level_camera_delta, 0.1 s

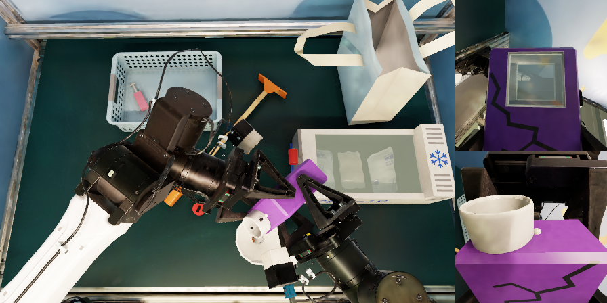R 94 504 80, -59 1 81, 34 -91 26, 80. L 60 489 70, 90 30 -31, 38 -89 24, 81. Camera 853, -1 96 29, 100 1 0

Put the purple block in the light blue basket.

R502498502500502501459 L498495496501500500459
